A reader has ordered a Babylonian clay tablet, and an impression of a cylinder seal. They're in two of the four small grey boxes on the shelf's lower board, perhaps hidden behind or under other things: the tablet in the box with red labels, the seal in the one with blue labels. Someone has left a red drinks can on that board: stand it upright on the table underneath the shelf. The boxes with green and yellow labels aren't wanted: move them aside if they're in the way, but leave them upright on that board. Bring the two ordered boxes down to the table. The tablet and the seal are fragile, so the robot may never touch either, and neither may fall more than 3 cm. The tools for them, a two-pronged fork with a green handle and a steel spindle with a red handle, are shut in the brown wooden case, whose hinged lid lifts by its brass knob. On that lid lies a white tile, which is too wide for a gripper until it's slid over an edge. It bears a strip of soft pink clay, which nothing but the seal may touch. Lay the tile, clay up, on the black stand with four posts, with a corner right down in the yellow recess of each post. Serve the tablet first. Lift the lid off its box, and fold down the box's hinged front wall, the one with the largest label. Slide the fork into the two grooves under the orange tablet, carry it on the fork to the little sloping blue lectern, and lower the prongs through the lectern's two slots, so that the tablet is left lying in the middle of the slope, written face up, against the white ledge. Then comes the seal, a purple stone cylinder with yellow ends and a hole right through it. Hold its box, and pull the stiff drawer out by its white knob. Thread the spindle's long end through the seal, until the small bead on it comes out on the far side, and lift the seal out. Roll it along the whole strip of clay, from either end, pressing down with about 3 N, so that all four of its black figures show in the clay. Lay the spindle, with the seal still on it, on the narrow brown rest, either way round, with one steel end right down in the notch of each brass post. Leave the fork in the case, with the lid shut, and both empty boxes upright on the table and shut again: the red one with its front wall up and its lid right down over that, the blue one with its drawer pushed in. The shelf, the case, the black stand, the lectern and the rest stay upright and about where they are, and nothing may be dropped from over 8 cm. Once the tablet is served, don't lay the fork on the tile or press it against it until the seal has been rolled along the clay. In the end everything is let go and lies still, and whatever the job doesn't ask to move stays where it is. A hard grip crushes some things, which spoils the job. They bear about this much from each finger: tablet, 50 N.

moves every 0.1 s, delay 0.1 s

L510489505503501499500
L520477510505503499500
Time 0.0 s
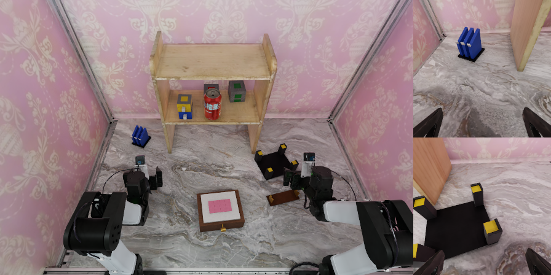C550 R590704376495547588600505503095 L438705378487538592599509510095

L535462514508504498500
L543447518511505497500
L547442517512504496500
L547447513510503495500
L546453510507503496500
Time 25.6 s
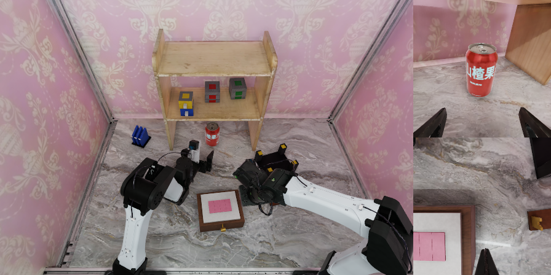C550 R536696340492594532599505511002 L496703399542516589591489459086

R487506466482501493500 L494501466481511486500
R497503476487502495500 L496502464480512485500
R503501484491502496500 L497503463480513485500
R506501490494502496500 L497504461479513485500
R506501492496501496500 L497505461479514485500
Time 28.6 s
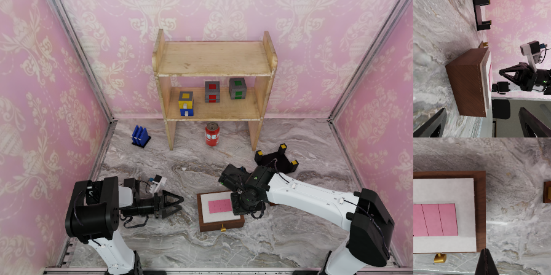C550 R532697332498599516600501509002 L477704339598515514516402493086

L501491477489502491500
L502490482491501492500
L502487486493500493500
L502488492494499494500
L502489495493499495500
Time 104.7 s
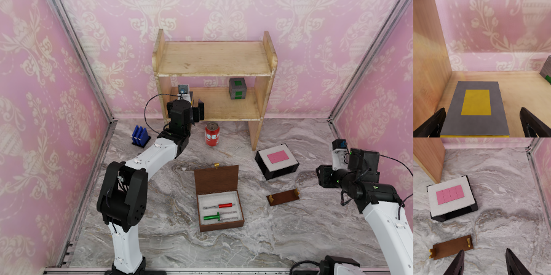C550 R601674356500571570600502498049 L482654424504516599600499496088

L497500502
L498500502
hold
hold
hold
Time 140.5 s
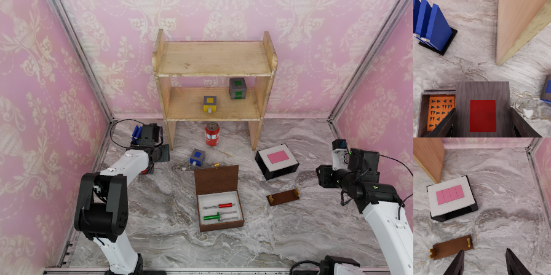C550 R601674356500571570600502498049 L451701394498581559600499506061

L519525500501497500500
L514526498
L513530494498498501500
L508527494498498501500
L507525495
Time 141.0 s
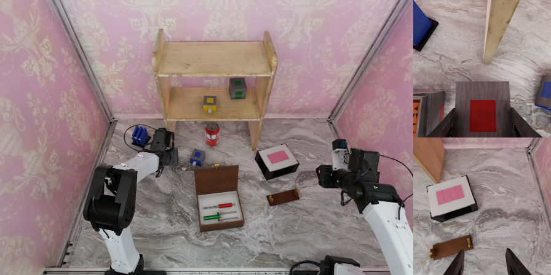C550 R601674356500571570600502498049 L458709395498580560600498507061

L507524494
L505521493
L503518492
L502517493
L501517492498499502500
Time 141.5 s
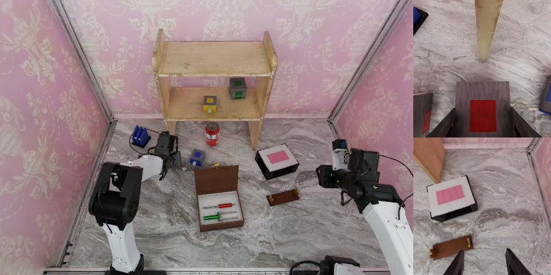C550 R601674356500571570600502498049 L460714395498580560600498507061

L502519492497499502500
L501520491497499502500
L501517491497499502500
L501514490497499502500
L501511491
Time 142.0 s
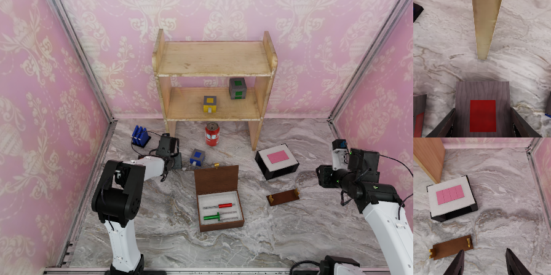C550 R601674356500571570600502498049 L460717396497580560600498508061

L501510491
L500510491
L500511490
L500510491
L500507494
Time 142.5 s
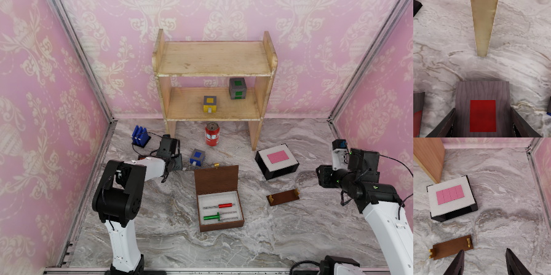C550 R601674356500571570600502498049 L461719395496581559600499508061

L499503498
hold
hold
hold
L500500499500500499515
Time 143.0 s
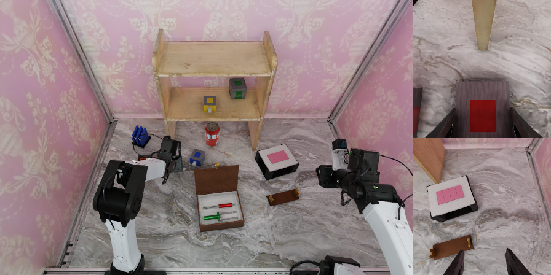C550 R601674356500571570600502498049 L460720394495581558600500509061

L500499500500500499515
L500499500500501500510
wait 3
L501487503502500499500
L502476505503501499500
L502463504503501499500
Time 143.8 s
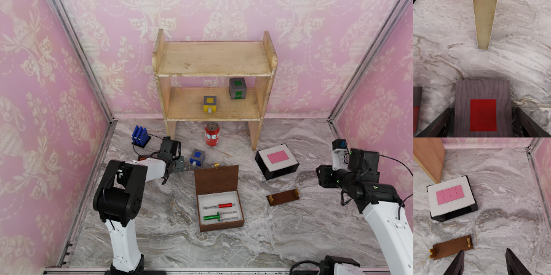C550 R601674356500571570600502498049 L460720393495582558600500509076

L502450504504501499500
L496440504503501498500
L490441500501501499500
L478454495495501499500
L467467489491501500500
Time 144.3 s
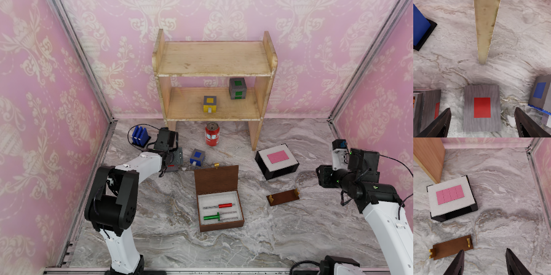C550 R601674356500571570600502498049 L459705395496580560600498509076

L460480485488501500500
L461486483487503500500
L475487485490504500500
L481491486492505499500
L485495487492505499500
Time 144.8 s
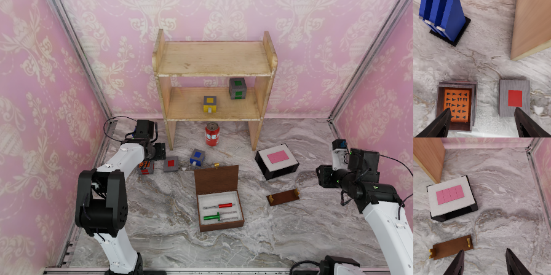C550 R601674356500571570600502498049 L442701391494587548599500512076

L486497488493504499500
L486496491494503499500
L488497493495503500500
L494496495496503500500
L495497497497503499500
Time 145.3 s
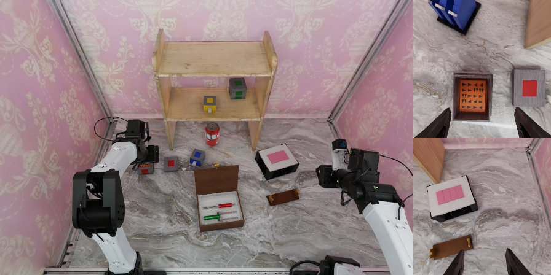C550 R601674356500571570600502498049 L437701388495591542599501510076

L495498498497502499500
L492498498497502499500
L491499499497502499500
L492500499497502499500
L495500499497502499500
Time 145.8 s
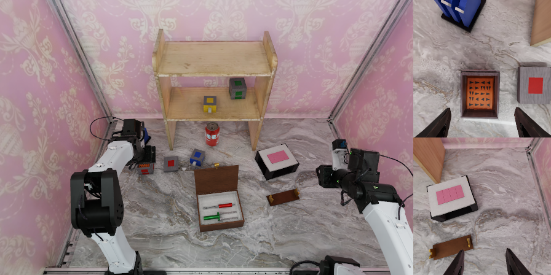C550 R601674356500571570600502498049 L434702387496592540600500510076

L498499499498502499500
L500498500
L500497500
L500497500
L500497500
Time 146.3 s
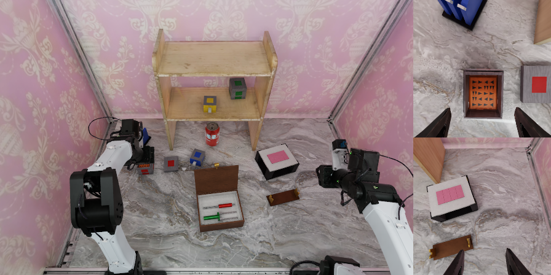C550 R601674356500571570600502498049 L434702387496592539600500509076

L500498500
hold
hold
hold
hold
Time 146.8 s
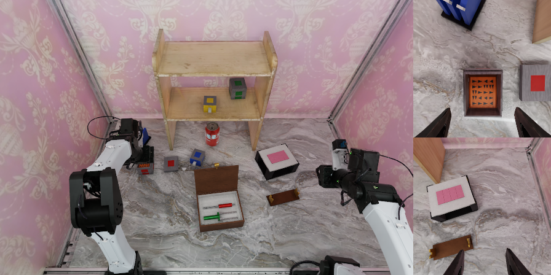C550 R601674356500571570600502498049 L434701387497592538600500508076

hold
hold
L500499501500500500460
L500499501500500500460
L500499501500500500460
L500500500500500500469
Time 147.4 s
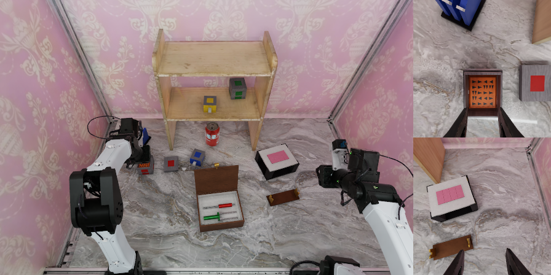C550 R601674356500571570600502498049 L434701387498592538600499508027

L500501499499500500479
hold
hold
hold
hold
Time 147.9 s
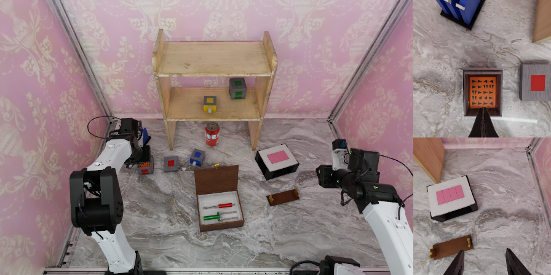C550 R601674356500571570600502498049 L434701387498593538600499508001

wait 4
L500508498
L501516495500501500500
L501521495
L501523495
L501515495
L501509493
L501507488
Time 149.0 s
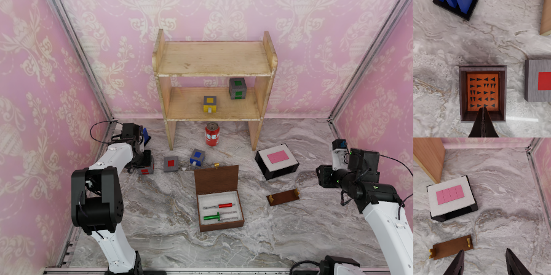C550 R601674356500571570600502498049 L434708384498593536600500507001

L502504485
L502501484504500500500
L501498486505500501500
L501495493506500501500
L500498496505500501500
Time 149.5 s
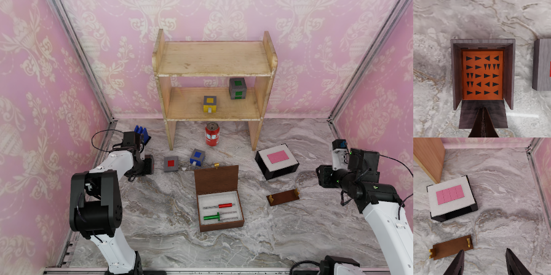C550 R601674356500571570600502498049 L434712378498594534600500507001

L500500497505500501500
L501501496504500500500
L500499497504500500500
L500498499505500501500
L500500499504500501500
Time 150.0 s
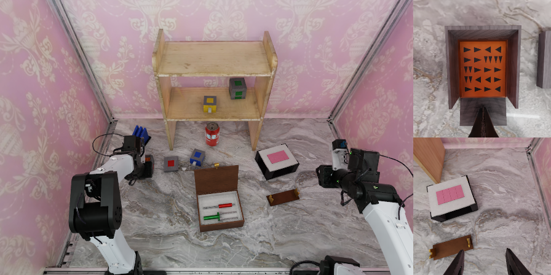C550 R601674356500571570600502498049 L434715377498594534600500507001

L500502498504500500500
L500499499504500500500
L500498499504500500500
L500497499503500500500
L501497498
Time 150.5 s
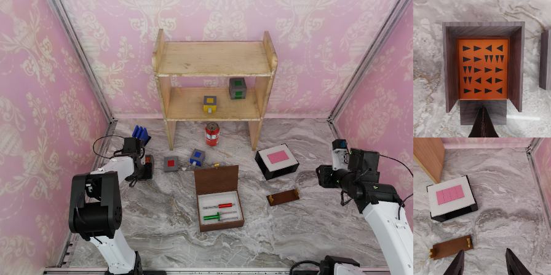C550 R601674356500571570600502498049 L434716377498593536600500507001

L501497498
L501497498
L501497498
L501497499
L500497500
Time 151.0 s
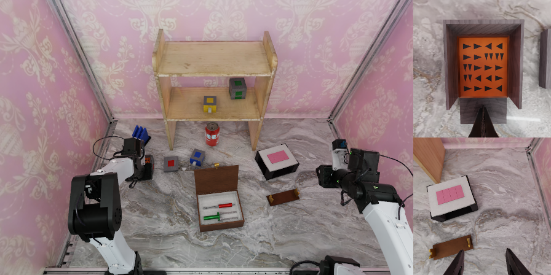C550 R601674356500571570600502498049 L435716376498593537600500507001

L500497501
hold
hold
hold
hold
L500489500501500501533
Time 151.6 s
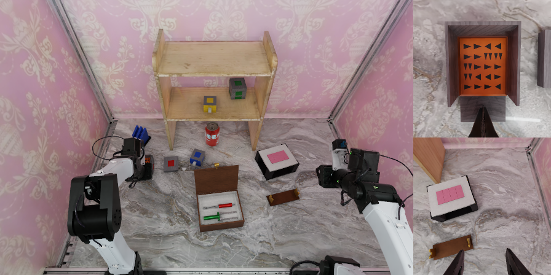C550 R601674356500571570600502498049 L435715376498593538600499507001

L500477500503500501533
L506467489502503501517
L512463480500507501500
L520471471496512501500
L528483465493517502500
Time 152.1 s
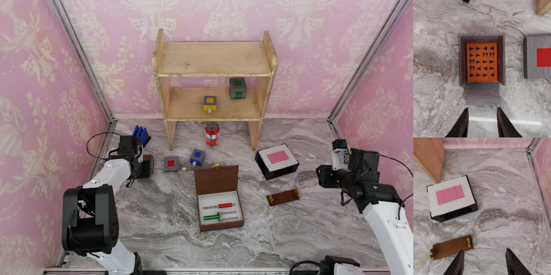C550 R601674356500571570600502498049 L435705374498590543600500505034

L528495467491516502500
L529498465491518502500
L529496464491518502500
L524495470493516502500
L526491471494517502500
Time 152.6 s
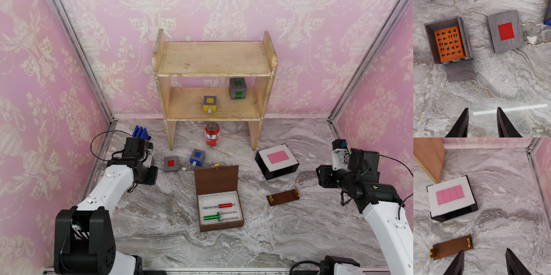C550 R601674356500571570600502498049 L447697363505592539598502481034

L527490470494518502500
L524492472494516502500
L527487471495518502500
L530483471495520502500
L536482470495523503500
